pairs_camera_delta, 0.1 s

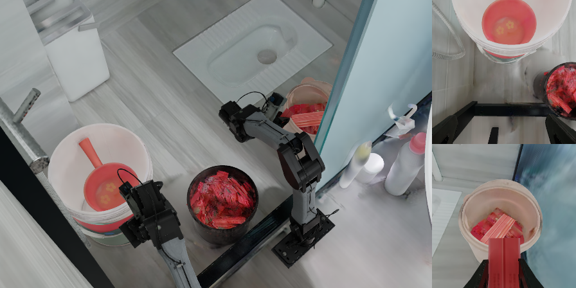R 215 -84 1743, 75 -28 60, 63 60 -50, 32. L -191 200 1440, -33 9 94, 75 -59 31, 92. Camera 1874, 0 -47 -89

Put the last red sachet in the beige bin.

R: position x=+19 y=-20 z=+4 rotation rx=+11.0 ry=+5.0 rz=+11.0 grip=-11 | L: position x=+0 y=+0 z=+0 rotation rx=+0.0 ry=+0.0 rz=+0.0
